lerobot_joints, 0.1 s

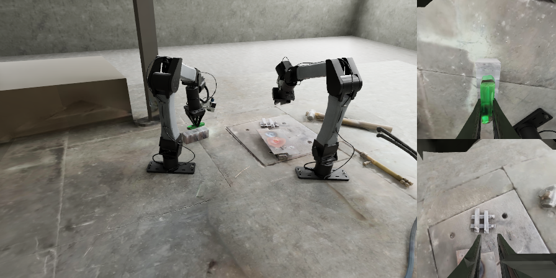R joints 23 88 67 -33 10 16, 380 -177 144, 59 7 -80, 8 -100 -4, 29. L joints -16 85 60 -61 4 38, 249 229 77, 4 -7 -100, -81 -59 1, 19. Camera -862 96 675, 85 6 -52, 7 -100 0
{"right_j1.pos": 23.4, "right_j2.pos": 88.2, "right_j3.pos": 67.0, "right_j4.pos": -33.2, "right_j5.pos": 9.6, "right_j6.pos": 16.5, "right_grip.pos": 31, "left_j1.pos": -15.6, "left_j2.pos": 85.5, "left_j3.pos": 59.7, "left_j4.pos": -60.6, "left_j5.pos": 3.5, "left_j6.pos": 38.3, "left_grip.pos": 20}

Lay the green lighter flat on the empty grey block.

{"right_j1.pos": 23.4, "right_j2.pos": 88.2, "right_j3.pos": 67.0, "right_j4.pos": -33.2, "right_j5.pos": 9.6, "right_j6.pos": 16.5, "right_grip.pos": 33, "left_j1.pos": -15.9, "left_j2.pos": 88.3, "left_j3.pos": 59.8, "left_j4.pos": -60.6, "left_j5.pos": 3.0, "left_j6.pos": 38.0, "left_grip.pos": 14}
